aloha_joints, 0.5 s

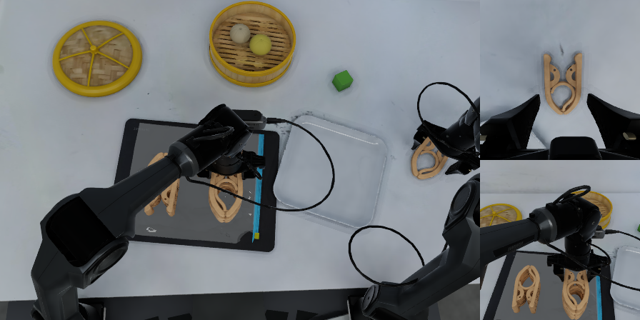R joints -30 108 -77 1 59 14, 326 -473 30, -2 1 -100, -67 -74 1, 85. L joints -49 112 -93 2 73 -45, 277 3 84, 1 -2 -100, 5 100 -2, 63. Camera 3 26 901, 34 -6 -94, -3 -100 5
[-0.856, 1.959, -1.623, 0.039, 1.273, -0.792, 0.63, -0.516, 1.880, -1.337, 0.017, 1.036, 0.247, 0.85]

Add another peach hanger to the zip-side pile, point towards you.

[-0.857, 1.997, -1.644, 0.044, 1.286, -0.794, 0.58, -0.513, 1.905, -1.305, 0.018, 0.980, 0.248, 0.86]
